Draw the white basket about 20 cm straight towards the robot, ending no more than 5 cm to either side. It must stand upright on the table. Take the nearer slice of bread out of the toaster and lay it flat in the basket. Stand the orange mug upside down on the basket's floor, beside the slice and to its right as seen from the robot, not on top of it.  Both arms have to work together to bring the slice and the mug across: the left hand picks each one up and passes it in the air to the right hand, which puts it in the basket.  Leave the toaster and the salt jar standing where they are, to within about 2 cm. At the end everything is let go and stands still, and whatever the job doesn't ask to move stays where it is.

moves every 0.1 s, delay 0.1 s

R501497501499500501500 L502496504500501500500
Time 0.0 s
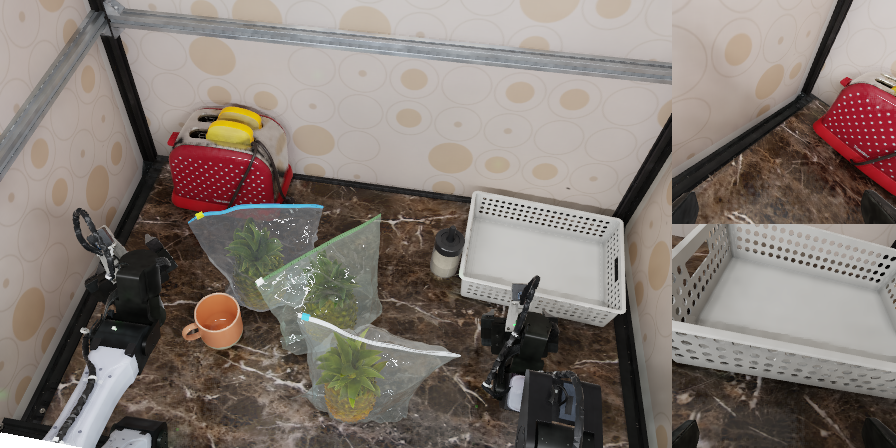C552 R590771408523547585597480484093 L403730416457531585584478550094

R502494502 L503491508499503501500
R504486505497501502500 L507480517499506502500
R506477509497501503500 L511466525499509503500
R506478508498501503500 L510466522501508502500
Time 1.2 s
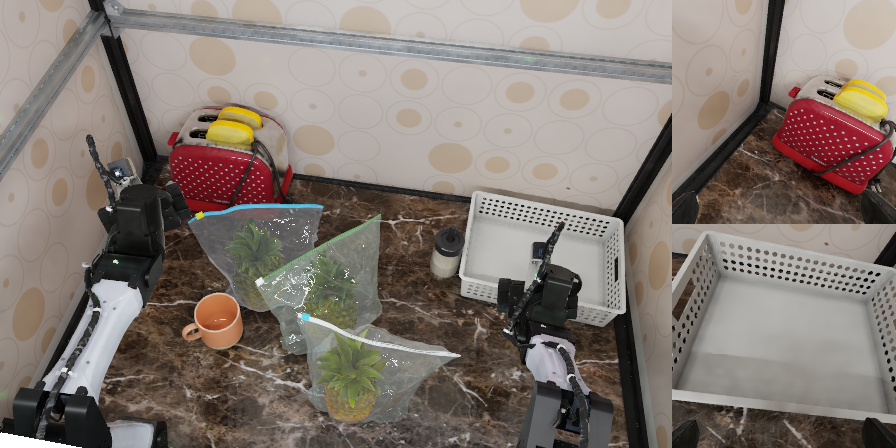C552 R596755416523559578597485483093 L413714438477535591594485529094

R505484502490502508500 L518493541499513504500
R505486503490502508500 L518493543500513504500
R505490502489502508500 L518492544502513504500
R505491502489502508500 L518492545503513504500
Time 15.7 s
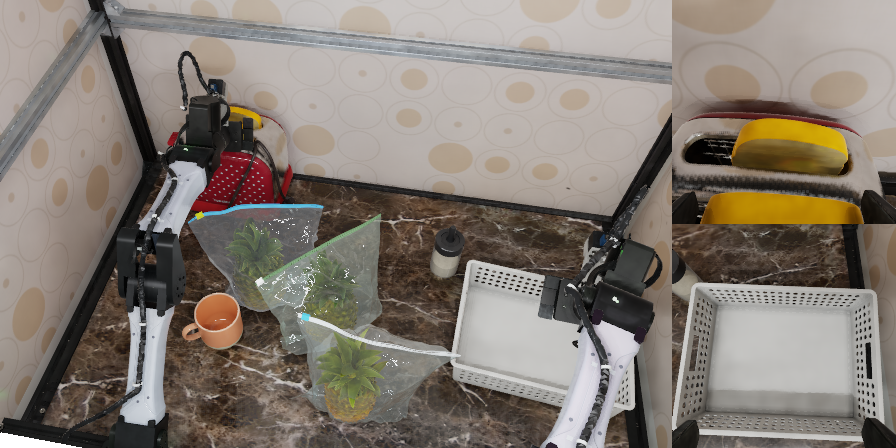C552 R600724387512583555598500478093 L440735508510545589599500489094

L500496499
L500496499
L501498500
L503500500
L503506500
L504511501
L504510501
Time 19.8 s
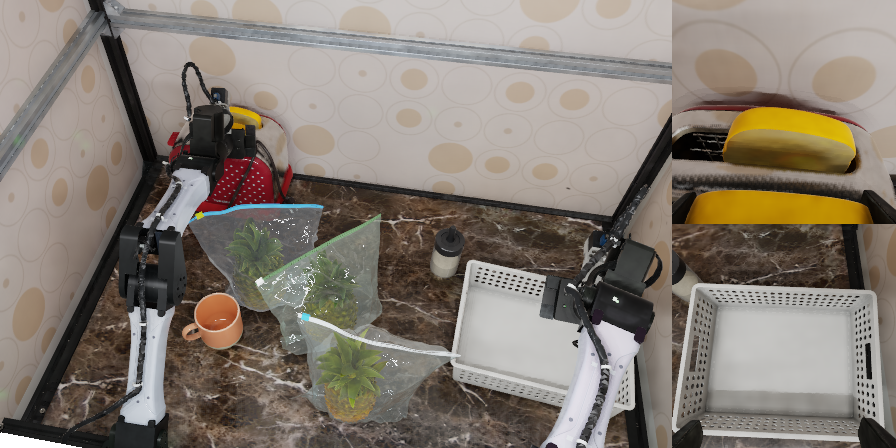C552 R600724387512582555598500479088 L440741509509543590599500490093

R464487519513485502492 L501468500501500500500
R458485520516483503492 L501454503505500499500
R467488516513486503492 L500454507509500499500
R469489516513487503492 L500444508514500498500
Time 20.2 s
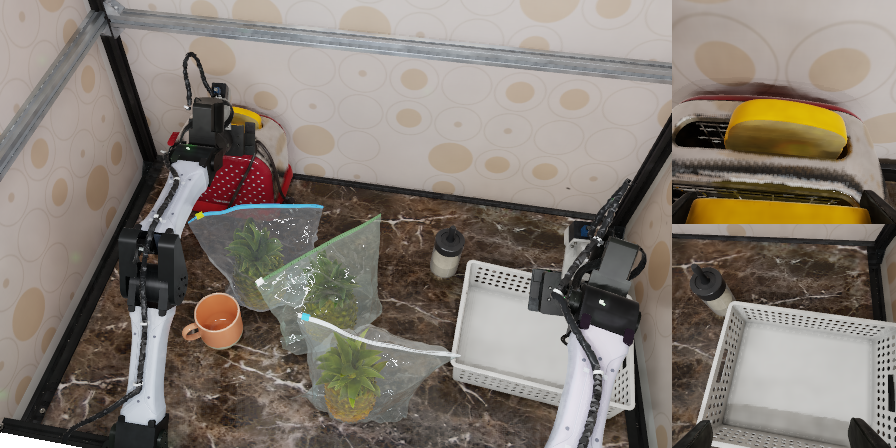C552 R591720393504576565600502491076 L441737506509551586599500489093

R468488518513486503492 L500438508518500498500
R467490517512486503493 L500433509520500498500
R466488517513486503500 L500421506523501497500
R477491511510490503500 L500425505522501497500
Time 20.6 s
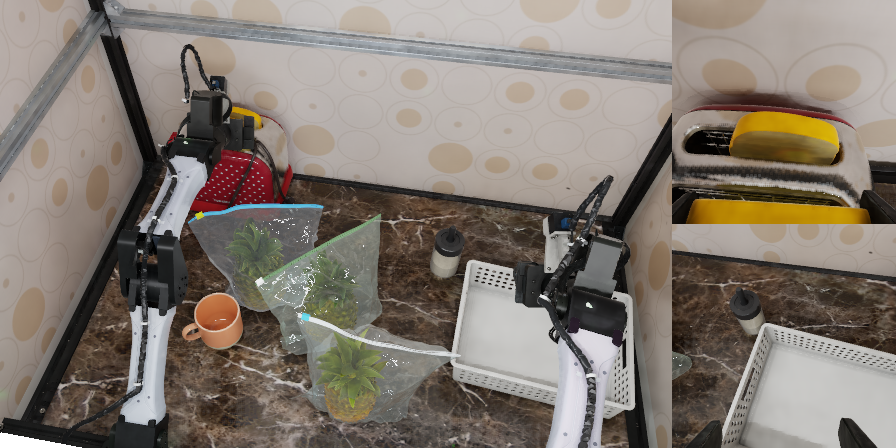C552 R583717398494568573600504504066 L441733506509550586599500489093

R475490511511489503500 L500418501523501497500
R482492507508492503500 L500419501523501498500
R485495504506494502500 L499419501523501498500
R490497501504496502500 L499420501523501498500
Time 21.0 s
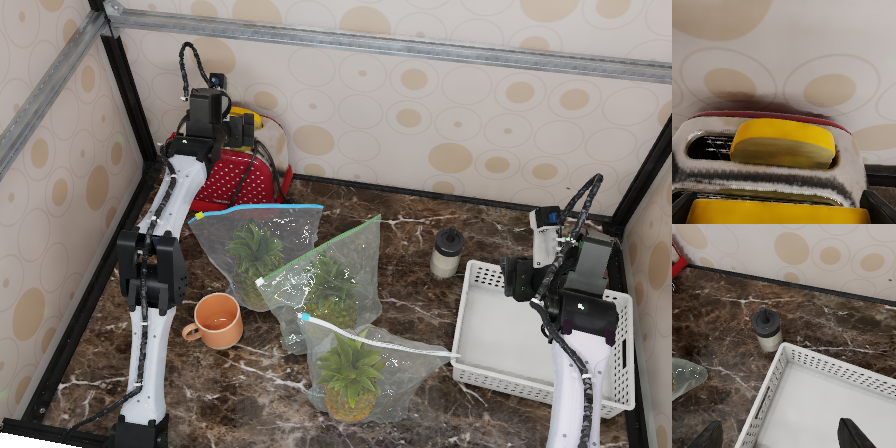C552 R578715402487562578599505512066 L441731506510549587599500489093

R492499499502497501500 L499422502522501498500
R493500498501497501500 L499425502522501498500
R493500498 L499426502522500498500
R486497503504495502500 L499419499523501497500
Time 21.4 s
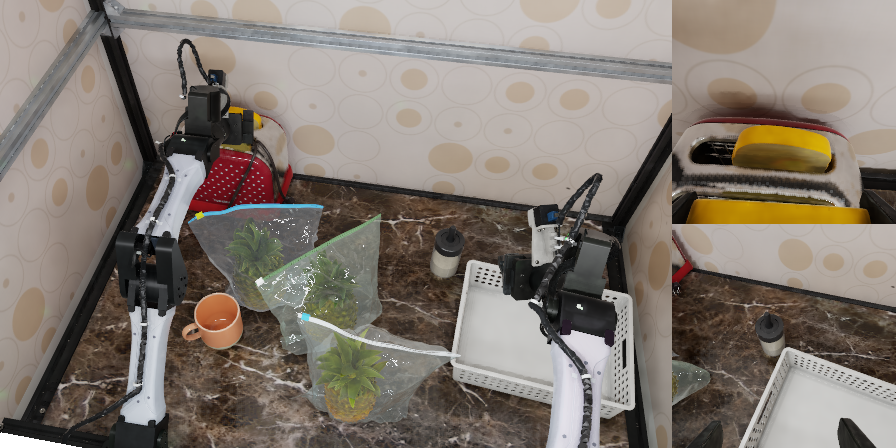C552 R577714402486560579599505514066 L441727506510546588599500488093

R478493509508491502500 L502418493521502497500
R472490514510489502500 L505426487518503498500
R472487517512488502500 L507439483513504499500
R472485518513488502500 L514452480509506499500
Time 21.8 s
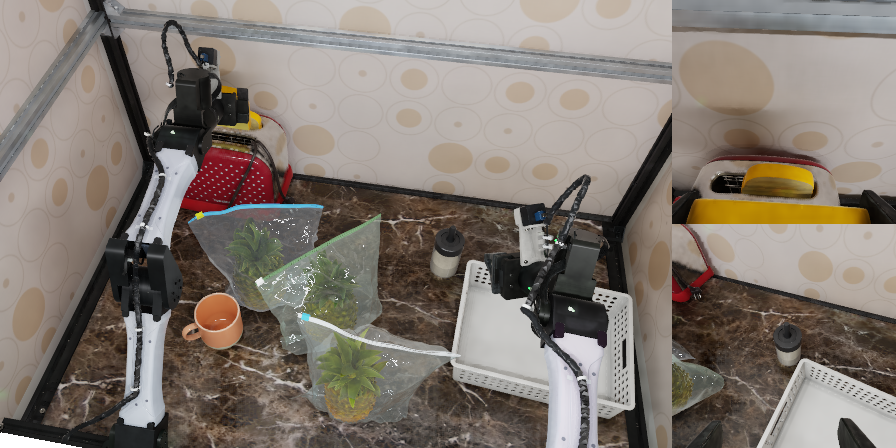C552 R570713404478555581597505523066 L441706502513532594599499487093

R473485519513488502500 L520464478506507499500
R473485520513488502500 L524470477504508500500
R482490516509492501500 L518483485502506500500
R482492516509492501500 L520489486501507500500
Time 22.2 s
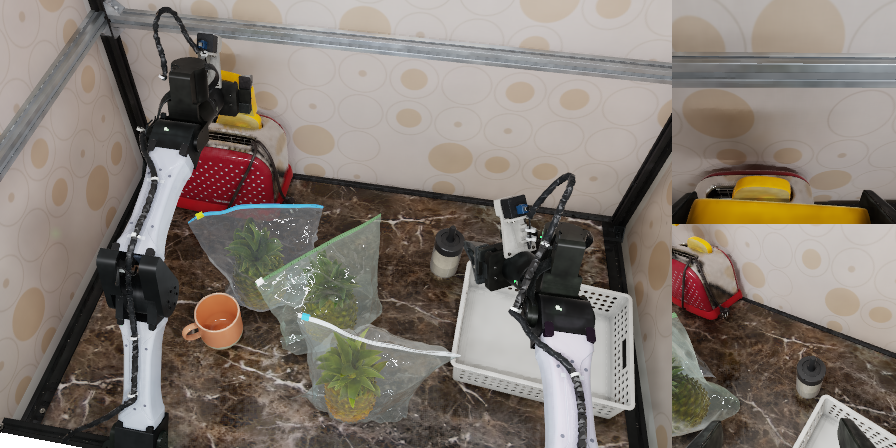C552 R561709409466544583593503536066 L447691494520526595598499480093

R481492516509491502500 L523493485500507500500
R476492518510489502500 L529492482500508500500
R481494515508491502500 L526492484501507500500
R480493515508491501500 L527490483501508500500
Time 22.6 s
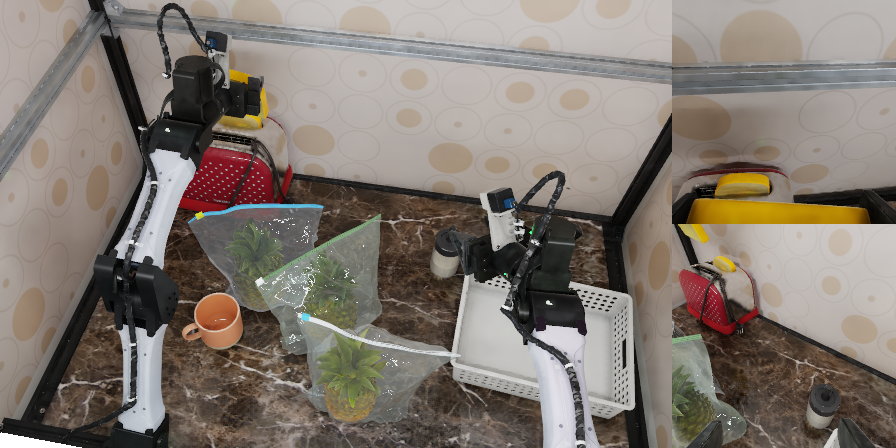C552 R555706413458536583589501545066 L454686487527526593596499473093

R479491516509491501500 L527492483501508500500
R475490518511489502500 L531494481500509501500
R481492516509492501500 L525497486500507501500
R481491515510492501500 L528497484500507500500
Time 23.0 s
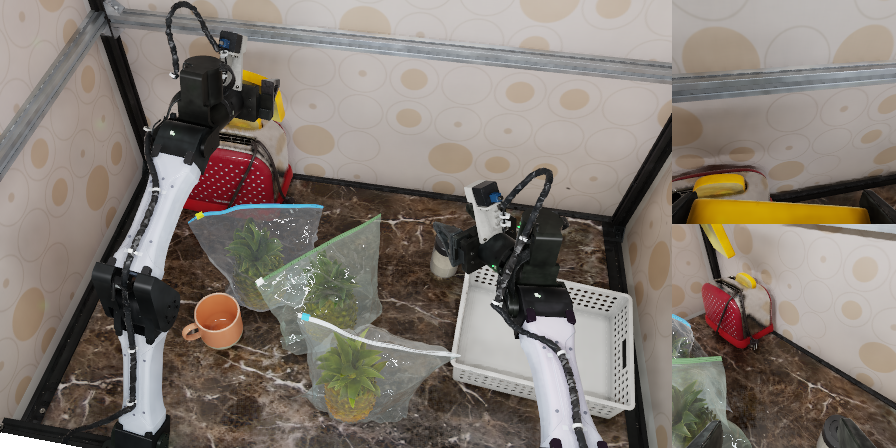C552 R547704417449528581584498554066 L462682479535526590593499464092

R479490515510491501500 L529498483501507500500
R475490518511489502500 L532497480501508500500
R481493515508492501500 L527499485501507500500
R481489515509492501500 L527501485501507500500
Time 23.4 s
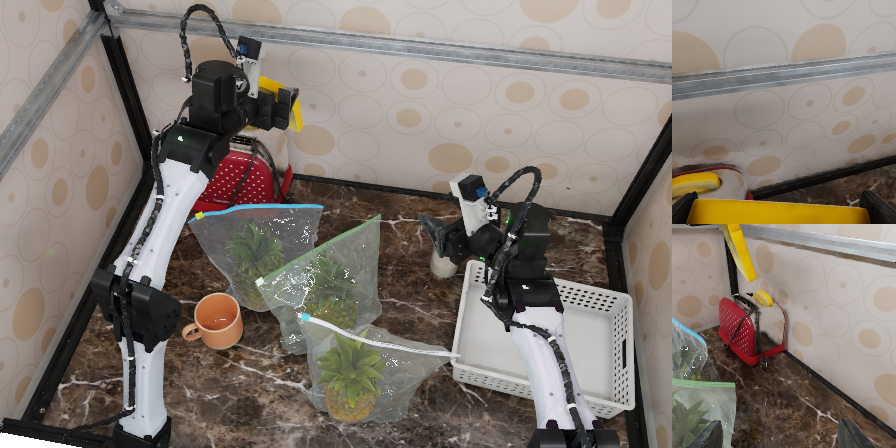C552 R541702421440520578579494562066 L472679471542526587590499456092

R480484515511491501500 L529506485500506501500
R476481517513490502500 L534509482499507501500
R481484515511492502500 L529507488500506500500
R483485512510493501500 L529506487500505500500
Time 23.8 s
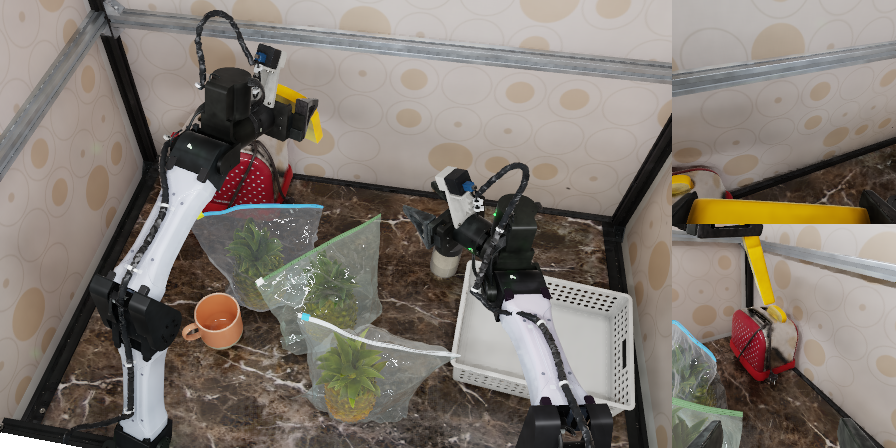C552 R534700425433513573572490568066 L481678462550527582586499449092

R485483512510493501500 L529506486500505500500
R484482513510493501500 L531506484500506500500
R487487511508494501500 L527507487500505500500
R490492509506496501500 L524506490500504500500
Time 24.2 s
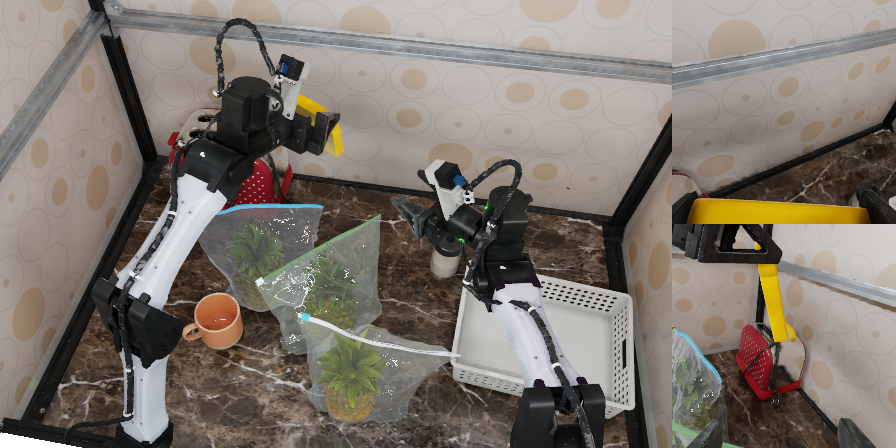C552 R529697428427506568567484573066 L491678455556528578581499441092

R493493508504497501500 L519507494500502500500
R495493508504498501500 L518507496500502500500
R496494508503499501500 L516507497
R497496507 L514506498501501500500
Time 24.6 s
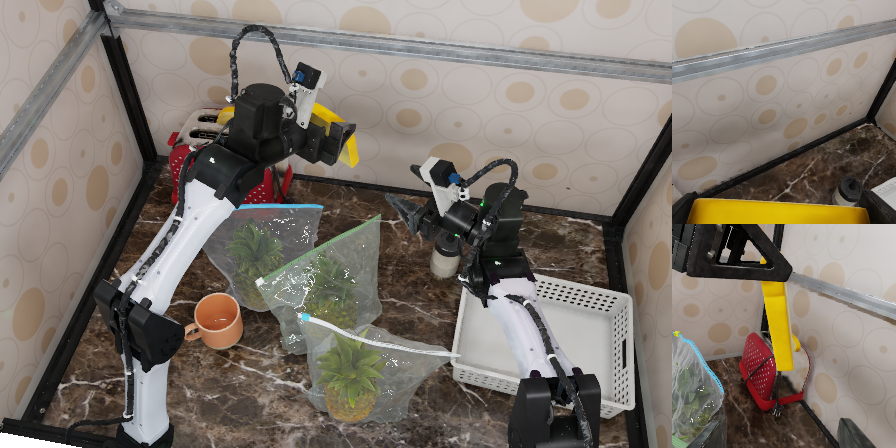C552 R526695429424502565564481575066 L497678449561529574578499437092

R497497507 L510506501
R498498507 L508505503
R499498507 L508505504501499500500
R500499508 L509505503501500499500
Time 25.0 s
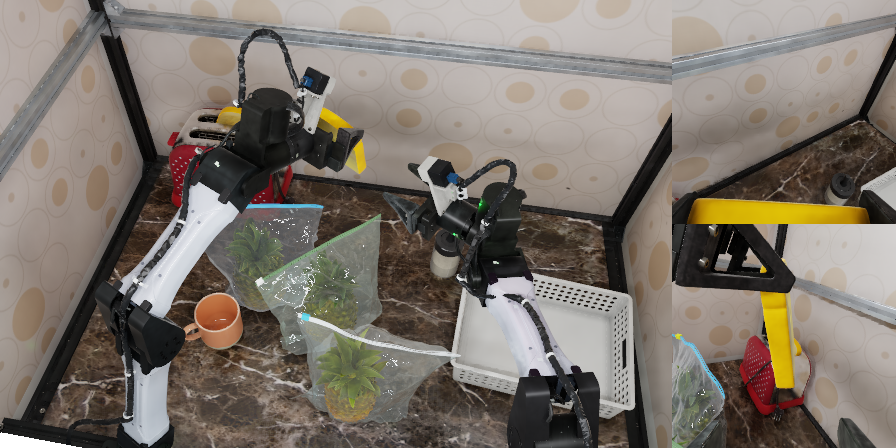C552 R525695429424501565563481575066 L500678447562529573576499435092

R501499508 L510505503
R501501506 L509505504
R501501504 L507504505
R501501502 L504504507
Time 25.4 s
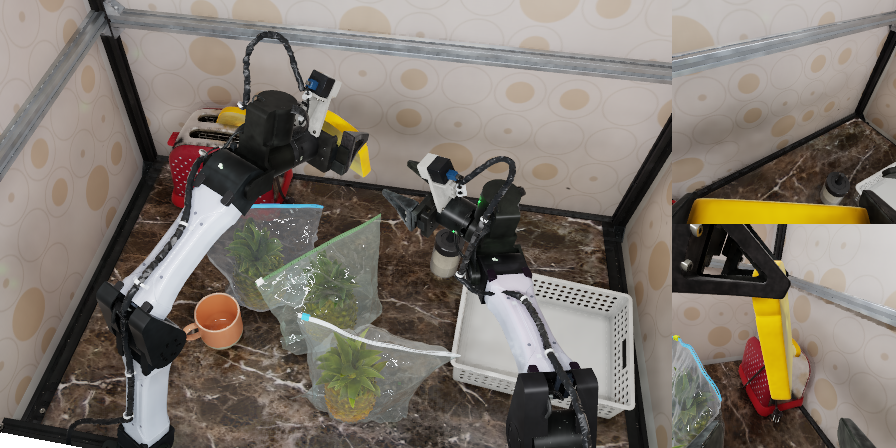C552 R525694430424501565563481575066 L502679445563529572575499434092

L502504509
L502504509
L502504509
L502503508
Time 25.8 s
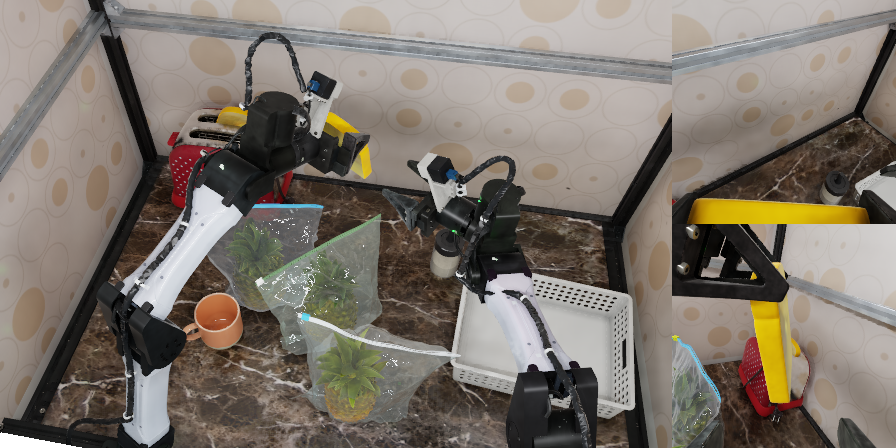C552 R525694431424501565563481575065 L502679445563530572575500434092

L502500507
L502499505
L502499503
L502501502
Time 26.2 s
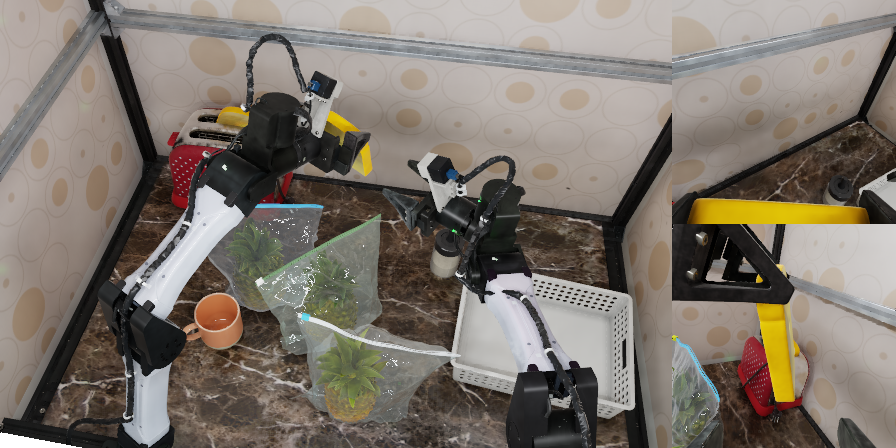C552 R525694431424501565564481575065 L502679446562528573576500435092

L502503502
L501504501
L501505501
L501505501
L501504501
L501504501
L501504501
L501504501
L501504501
L501504501
L501504501
L501504501
L501504501
L501503501
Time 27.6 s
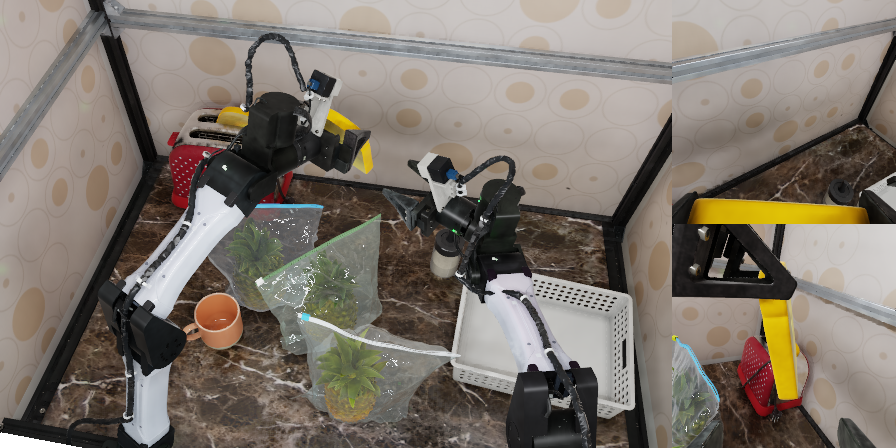C552 R525694431424501565564481575065 L502679447562527573576499435092

L501503501
L500501500
hold
hold
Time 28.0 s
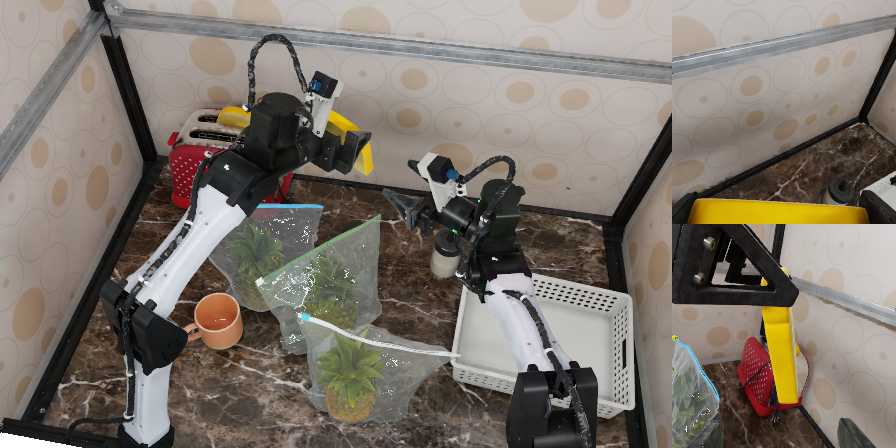C552 R525694431424501565564481575065 L503680447562528573576499435092

L499498499
L499498499
L500497499
R496502504501499499500 L500497499
R491503508502499498500 L500497499
R482504517504499496500 L500497499
R474504522507499495500 L500498499
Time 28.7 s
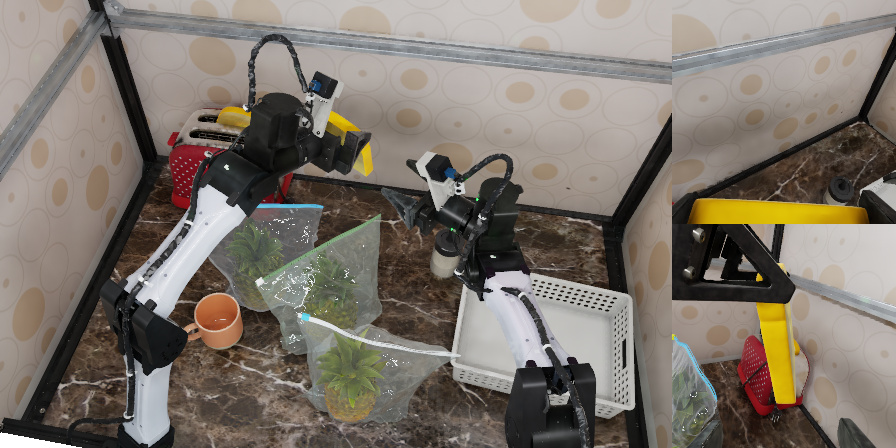C552 R524696433424502565563481575065 L503680447562528573576499435092

R471503524507500495500 L500498499
R474502523507500495500 L500498499
R479499520507501496500 L500498499
R485496515506501497500 L500498499
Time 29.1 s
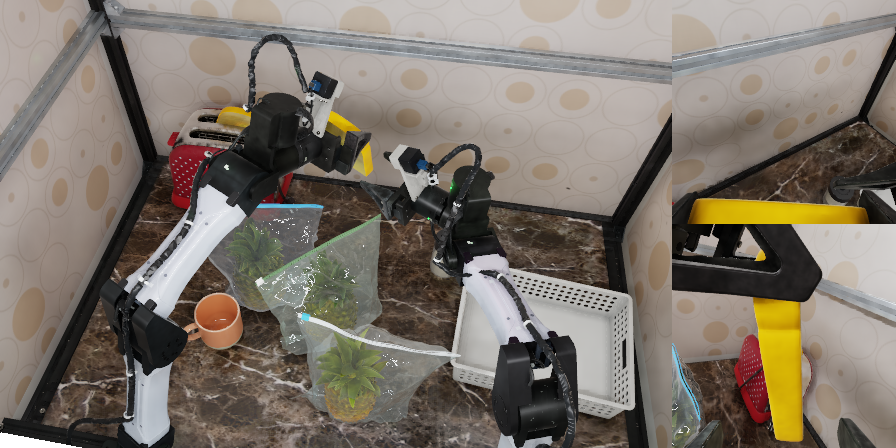C552 R515699440423503563561476576065 L503680447562528573576499435092

R488496511505501498500 L500498500
R489496509504501498500 L500498499
R489497508503501499500 L500498500
R490498507 L499498500
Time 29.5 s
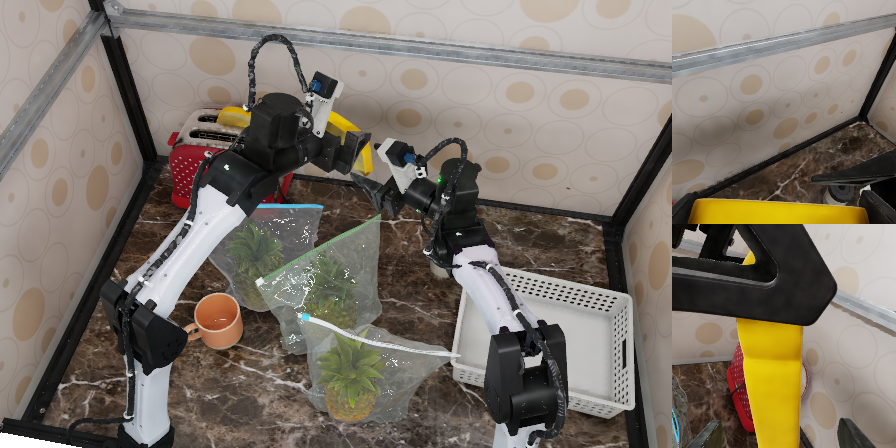C552 R511698444423502564561473574065 L503680447562528573576499435092

R491499506 L500498499
R493499505 L499498500
R493499505 L499498500500501500506
R492498505
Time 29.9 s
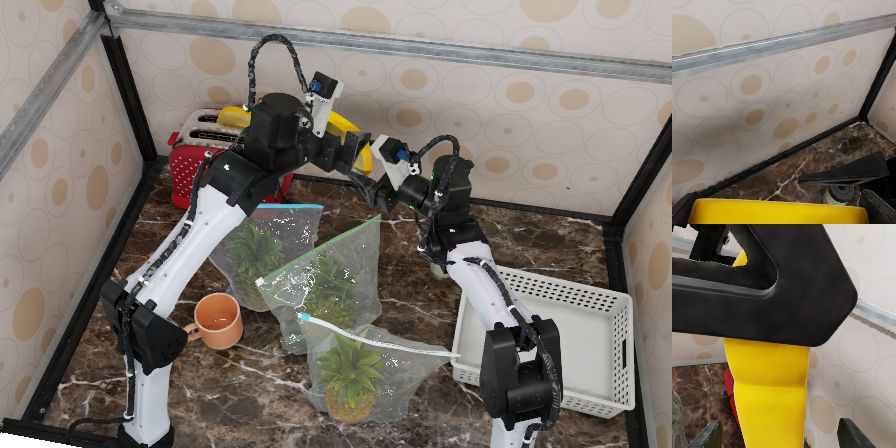C552 R509698446423502564561472574065 L503680447562528573576499435092

R492499504 L499498500
R494499503501500499495
R496499501501500499495 L501502500
R498499500502500499490 L501502500
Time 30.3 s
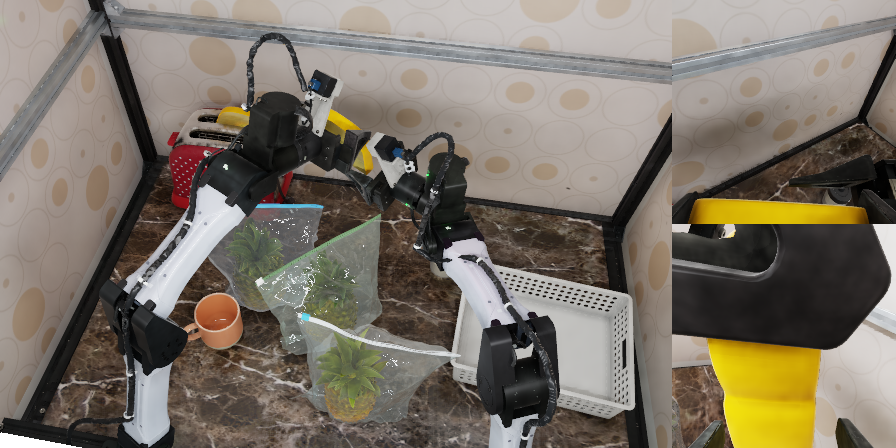C552 R507698448423502564561472574062 L503679447562528573576499435091

R498499500502500499490 L501502500
R498499500502500499490 L501502500
R498499500502500499490 L501503501
R498499500501500499490 L501502501
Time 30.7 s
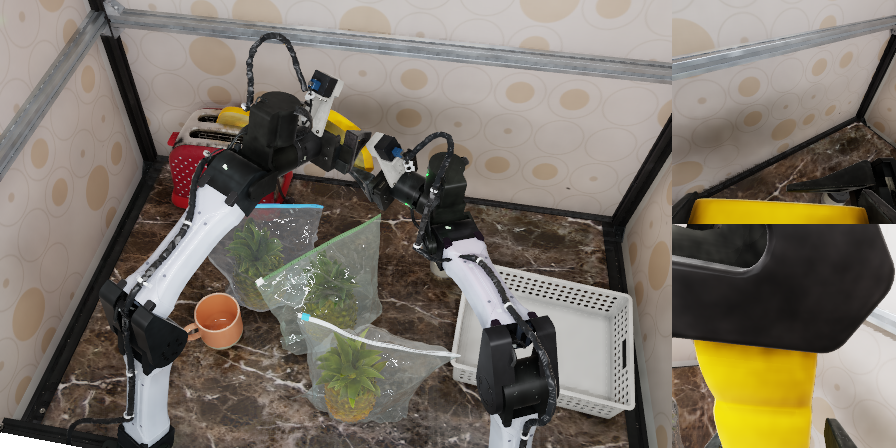C552 R507698448424502564561472574048 L503679446563528573576499435091

R499499500501500500490 L500502501
R499499500500500500490 L500502501
R500500500500500500490 L501502501
R500500500500500500490 L501502501
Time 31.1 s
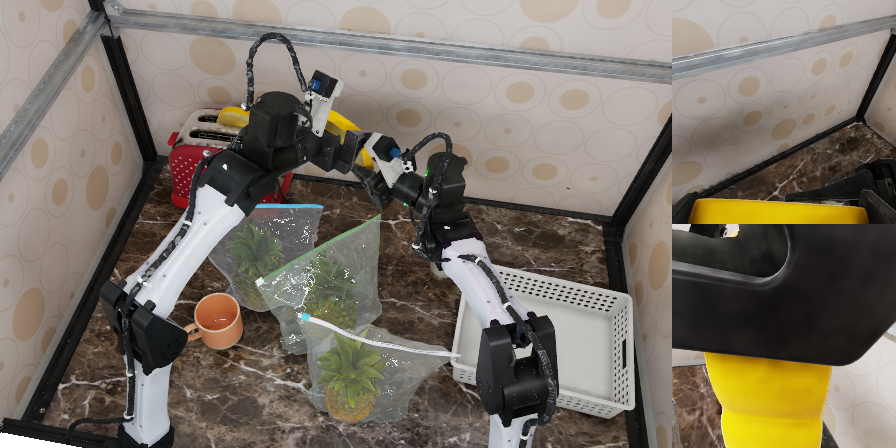C552 R507698448423502564561471574033 L503679446563528572576499435091

R501500501500500500490 L501502501
R501499501500500500490 L500502501
R502498500500500500490
R502498500501500500490
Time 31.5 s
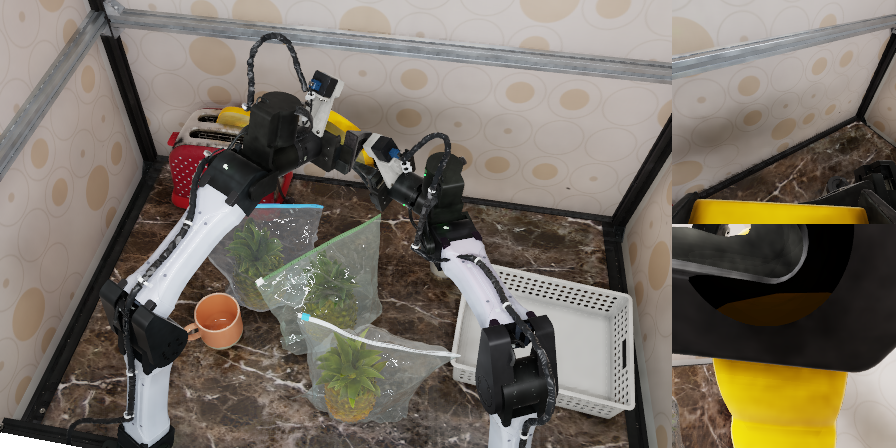C552 R506699448423502564561471574019 L503679446563528572576499435091

R502498500501500500491
R501498499501500500492
R499498498501498500493
R498499497501498500494
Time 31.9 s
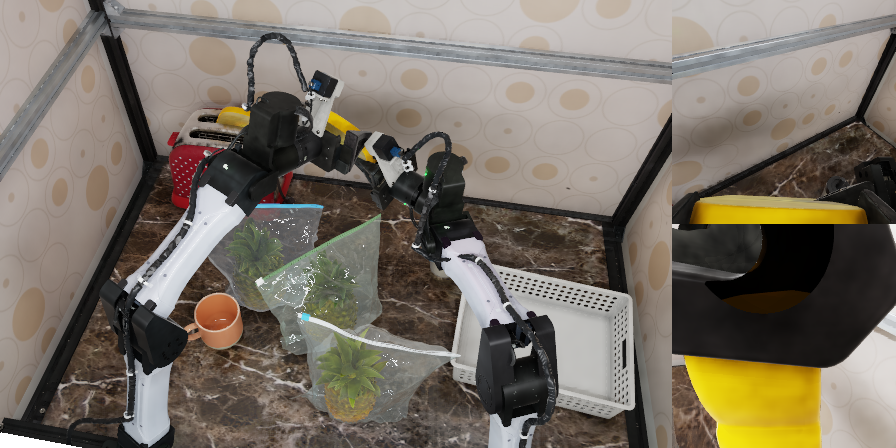C552 R507698448425502566563471572012 L503679446563528572576499434091

R498499497500498500495
R498499497500498500495
R498499497500498500505
R498499497
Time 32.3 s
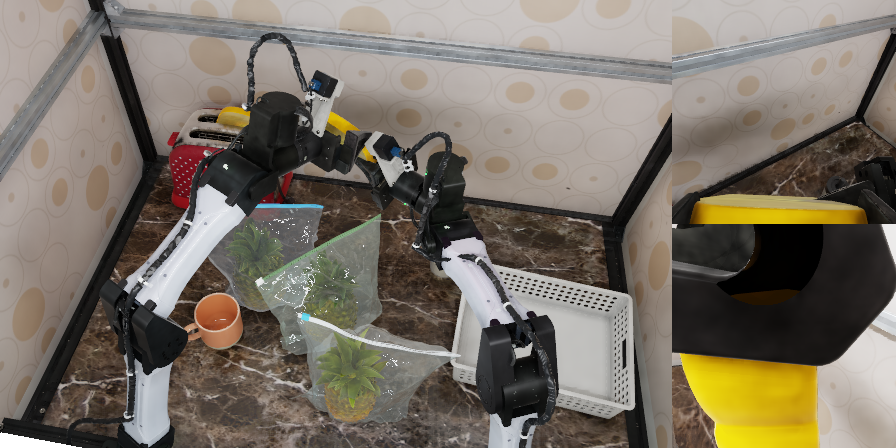C552 R508698449425502566563471572012 L503679446563528572576499434091

R498499497
R498499497
R498499497
R498499497
R498498498
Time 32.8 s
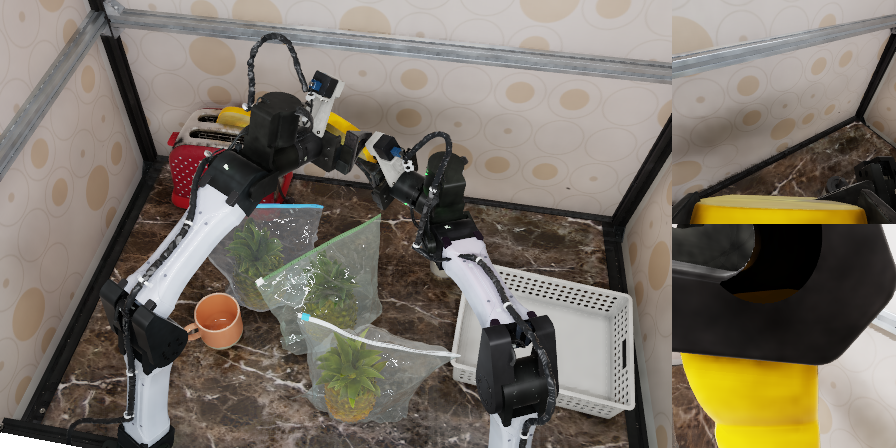C552 R508699449425503566562471572012 L503680446563528572576499434091

R497498498
R497498498
R498497498
R498497498
R498497498
R498497498
R498497498
R498497499
R498497499
R498497499
R498497499
R498497499
R498498499
R499498499
R499498499
R499498499 L500500500500499500506
R499498499
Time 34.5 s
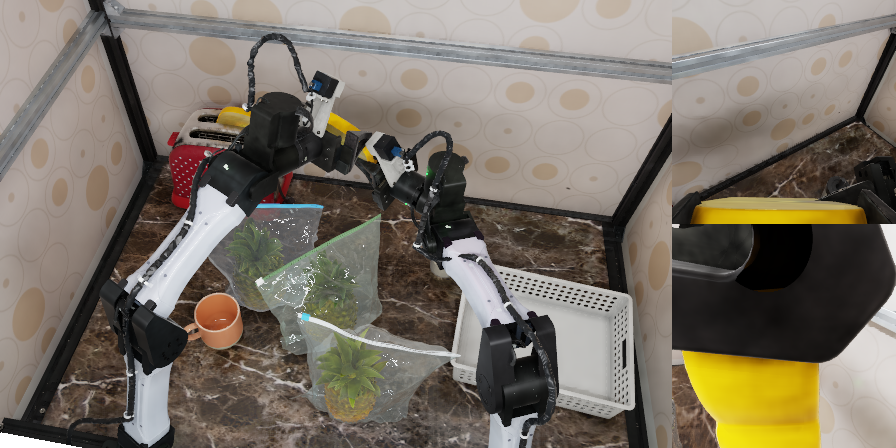C552 R508699448424503565562472573012 L503679446563528572575499434090

R499498499
R499498499 L500500500500500500514
R499499499
R499498499
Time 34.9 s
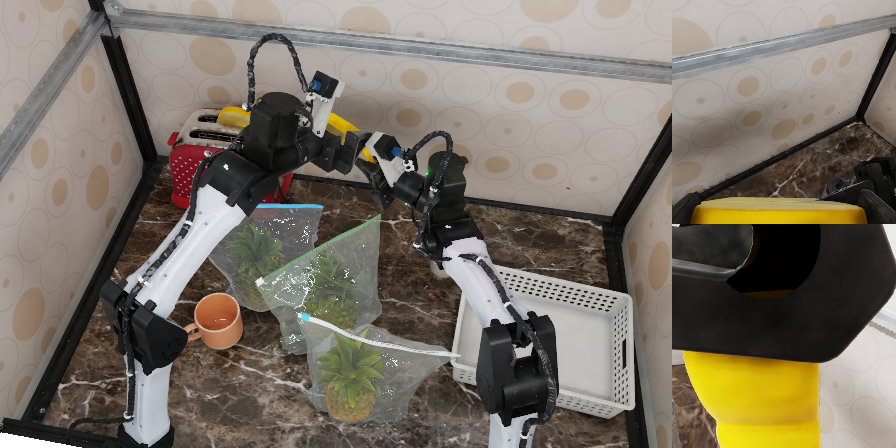C552 R507699448424503565561471574012 L503679446563528572575500434092

hold
R502499502
R502499502
R503499503 L499498499
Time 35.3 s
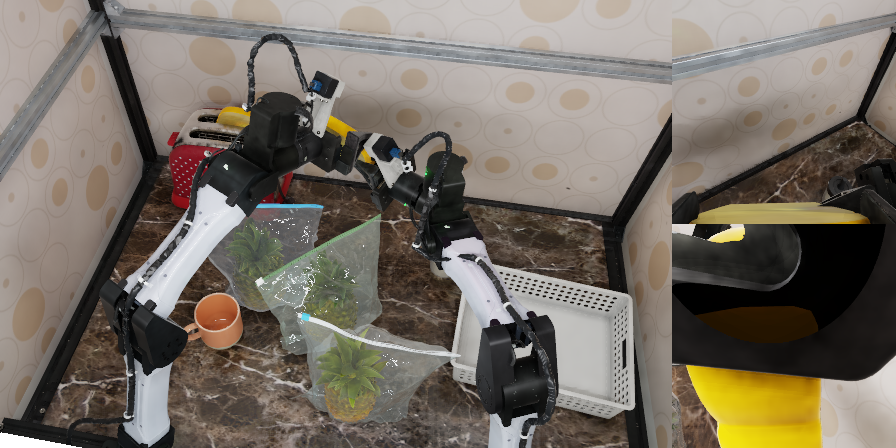C552 R506699447423503563560471574012 L503679446563528573575500434093

R503499503 L497495497
R503499503 L492489489
R503499503 L486482482
R508500501498502502500 L476479472498500500500
R515501500496503503500 L469476464498501501500
R518504502494505502500 L474479469
R531509499487508504500 L470488471498502501500
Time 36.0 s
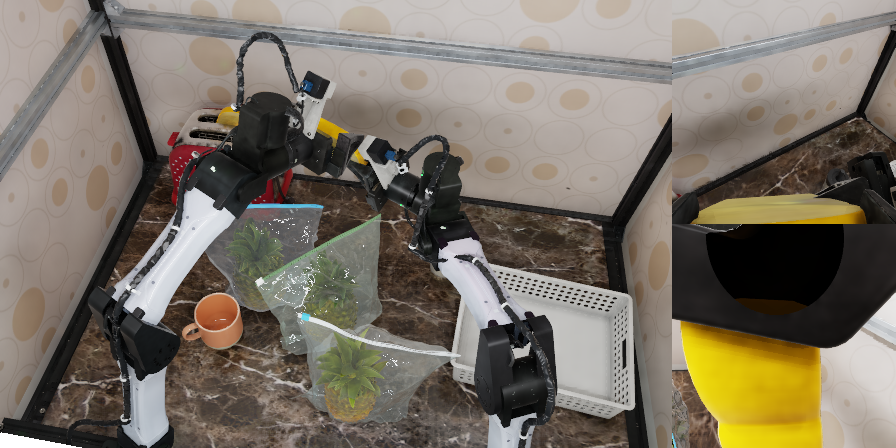C552 R503696445419499559556468576012 L498676441562530573576500435093

R544514497481510505500 L468499474496502503500
R554518492476510507500 L469512478495503505500
R556520489472509508500 L472514481495504505500
R548523489472507508500 L479511484497504503500
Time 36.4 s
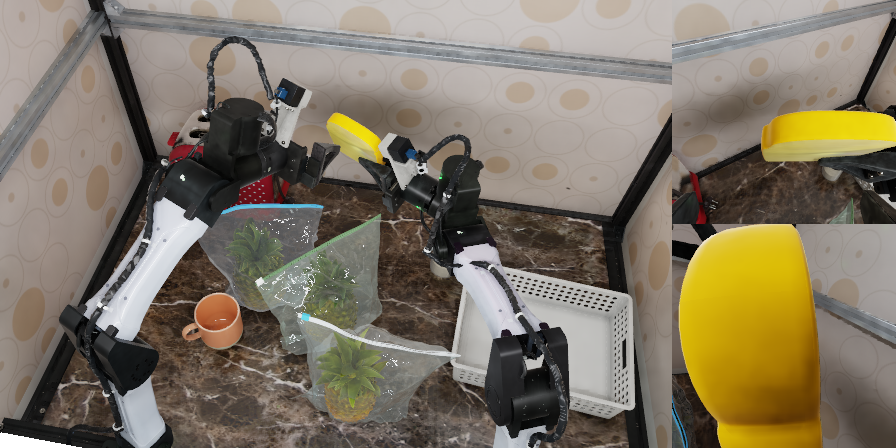C552 R513693442422500563561476575012 L488677435561535571576500435093

R545527488471506508500 L481511485497505503500
R545532487469506508500 L481511485497505503500
R542534488469506508500 L482508486498505503500
R545532486469506508500 L480508485498505503500
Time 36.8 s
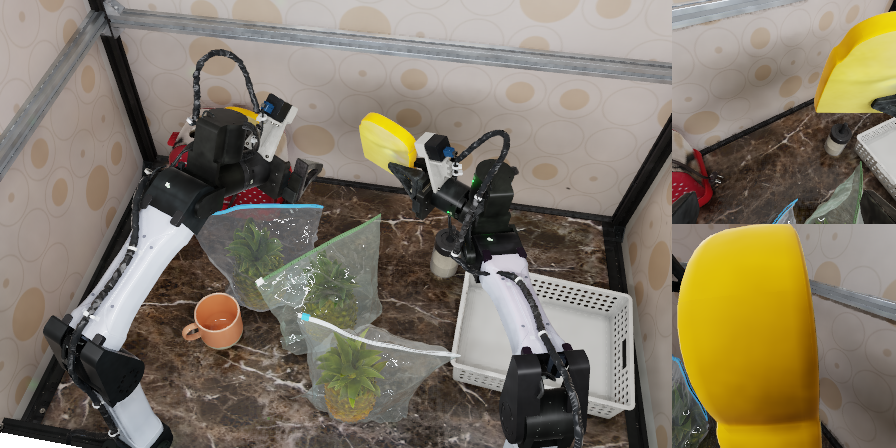C552 R525693437425504565565492576012 L482685433560543568575500434093

R545531483468506509500 L480509484498505503500
R542532484470506509500 L482508484497505503500
R543534482468506509500 L481509484497505503500
R543537481467505510500 L481511484497505503500
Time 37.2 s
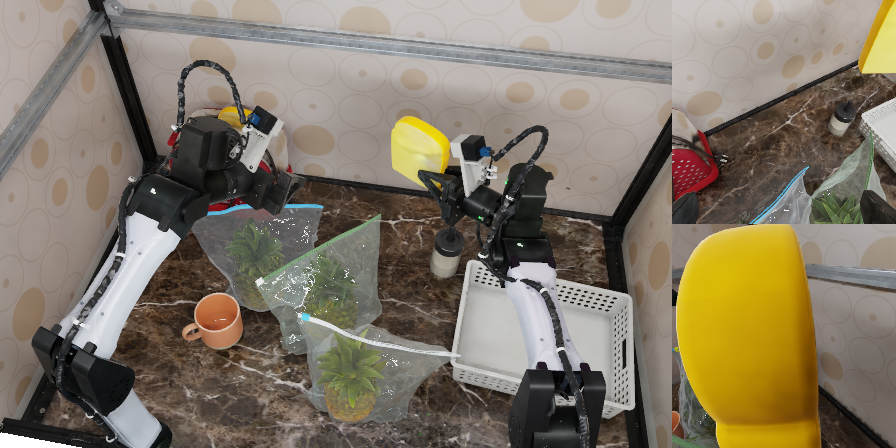C552 R537694433426510567568509573012 L475690430559548565574501432093

R539536483469505509500 L482511485497505503500
R539539481468505510500 L481511484497505503500
R537541478468505511500 L481512484497506504500
R531537479471505510500 L484510485497506503500
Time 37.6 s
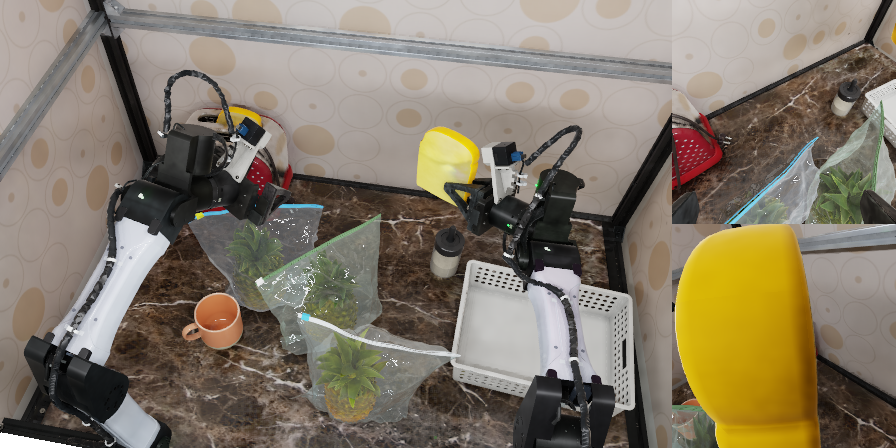C552 R548698429428518567569527567012 L468696428557554561573501431093

R531541478471505511500 L483511484497506503500
R530547476469505512500 L483513483497506503500
R526546477471504511500 L484511484497505503500
R528550476470505512500 L484511484497505503500
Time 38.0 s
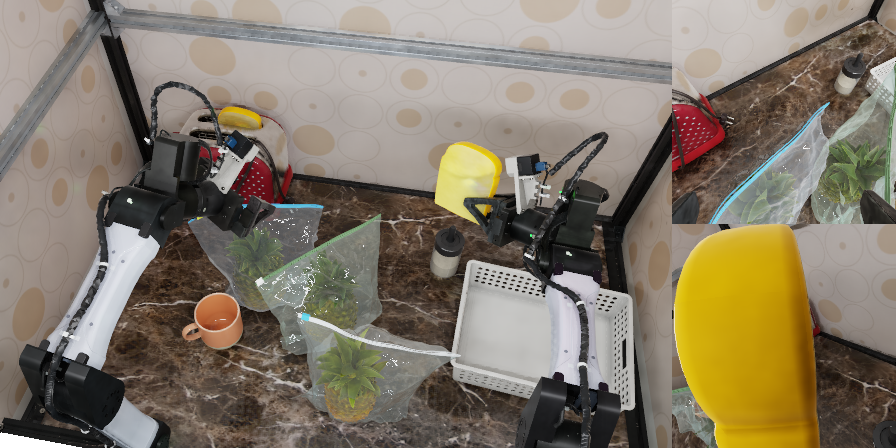C552 R557704424428524566568542559012 L462703426556560557571501430093

R528551475469505512500 L483512484497506503500
R524549476471504511500 L485511484496506503500
R526551476470505512500 L485513483496506503500
R527554475469504513500 L487514482496506503500
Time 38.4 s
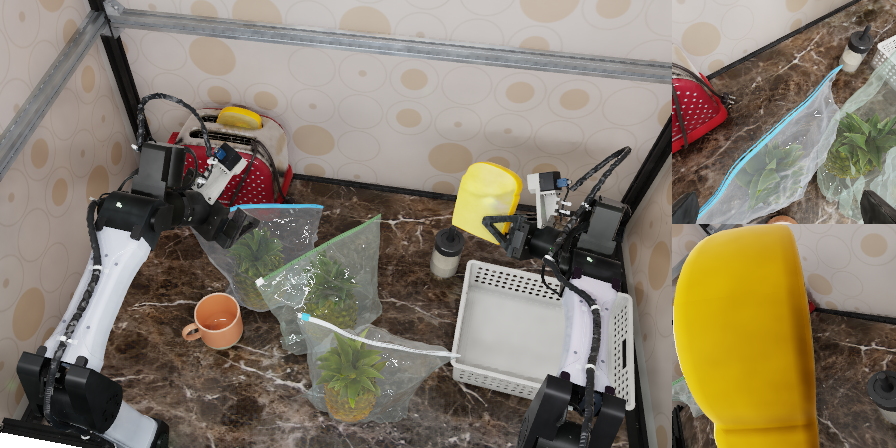C552 R565711419429530564567556548012 L456708423554565554570502428093

R524551477471504512500 L489514483496505502500
R526550475470504513500 L490515482496505503500
R524546473471503513500 L492516481496506503500
R521539474474503513500 L493514482497505502500
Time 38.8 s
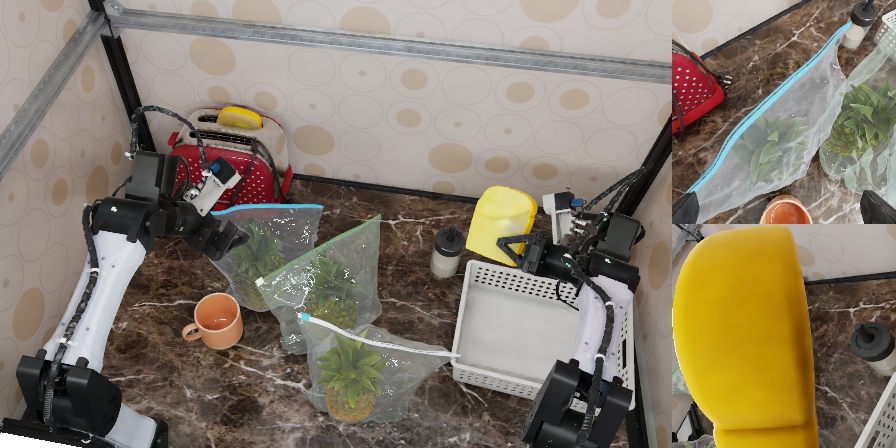C552 R573722415429537560564569533012 L451715420552571549568501426094

R522541471473504514500 L494516481496505502500
R521542468471503515500 L494518480496505503500
R518536471474503514500 L496515482497505502500
R516540470472503515500 L495517481497504503500
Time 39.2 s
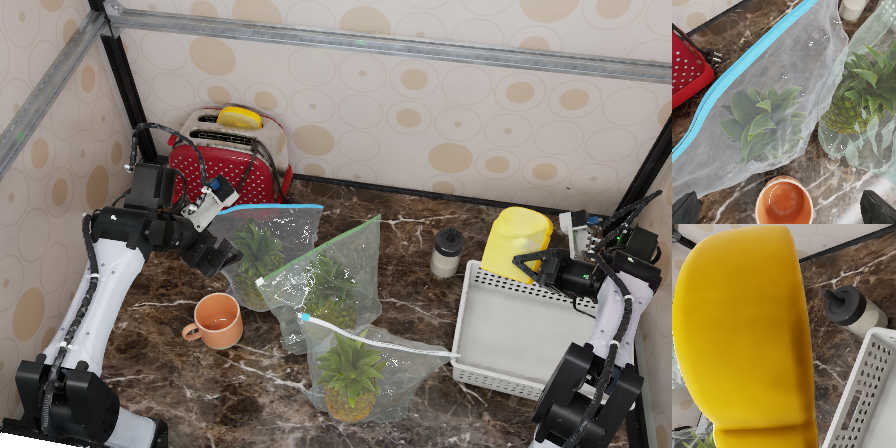C552 R582731411429542556560577519012 L448723416549575543565501424094

R513544467471504516500 L494519481497504503500
R510539470473503514500 L494516484497503503500
R507544470472504514500 L493516486497503503500
R502548471471504514500 L493517486497503504500
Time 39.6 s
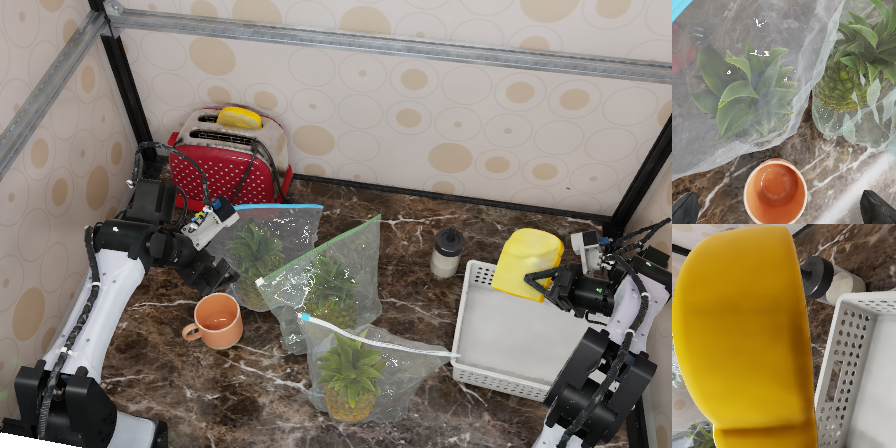C552 R588740407427544552554584505012 L447731411548579538562500422093

R499547472472503514500 L492517485497502504500
R496554472472504514500 L492517485497502504500
R493556473473504514500 L492517486497502504500
R492554474475504513500 L492517486497502504500
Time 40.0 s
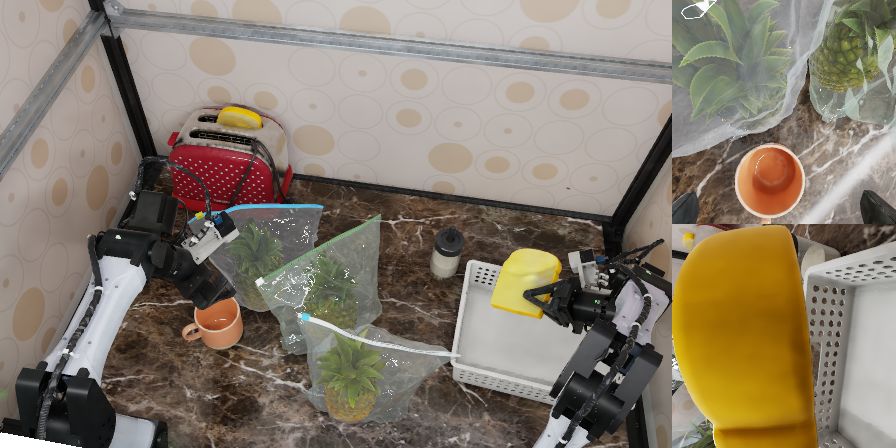C552 R588752405425547547549587493012 L445738407545583533561499420093

R494553478478504511500 L492519486497502504500
R494550480481504510500 L492517487498502504500
R494547480482503509500 L493515488498502503500
R495536480484503509500 L495508493
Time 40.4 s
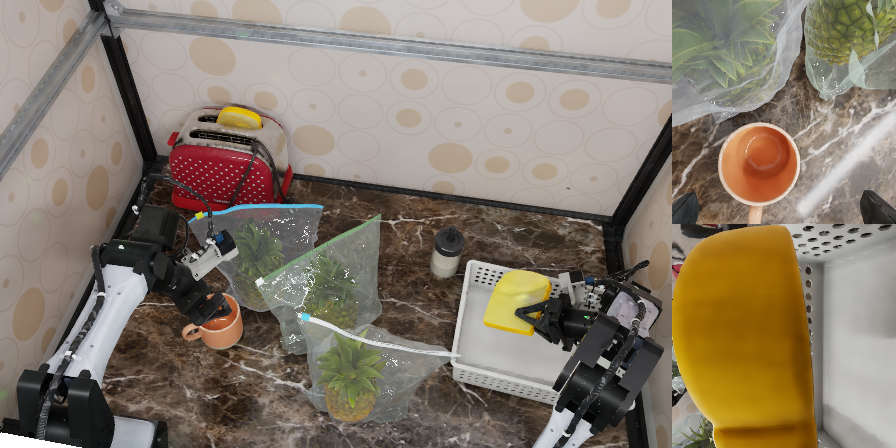C552 R587765403424548544545588484012 L442746402541587527559497419094

R495532481485502508500 L496506495500502502500
R494528480486502508500 L496504495
R493528479485502508500 L496504495500501502500
R493527478485502509500 L497504495
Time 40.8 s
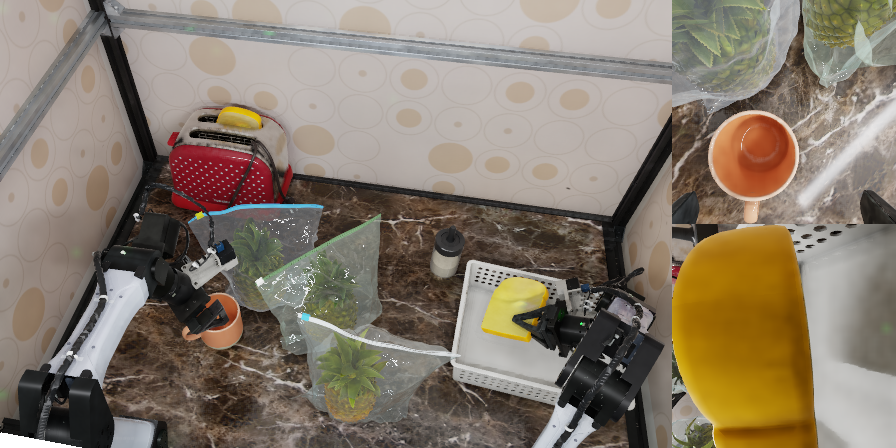C552 R588771404424548544546587484012 L441750400539589525558497418094

R493525477485502509500 L497502496
R492521477485502509500 L498501496500501500500
R491521477485502509500 L498500497
R492521477485502509500 L498500497500501500500
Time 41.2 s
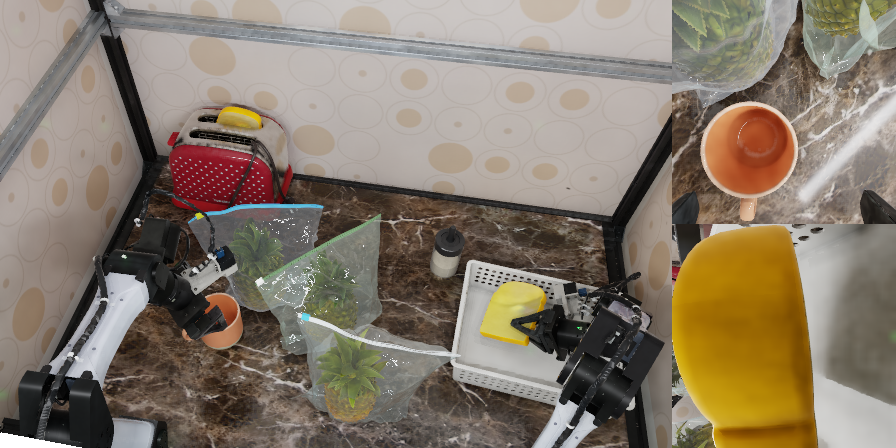C552 R588775404424548544546587484012 L440752399538590524557498418094

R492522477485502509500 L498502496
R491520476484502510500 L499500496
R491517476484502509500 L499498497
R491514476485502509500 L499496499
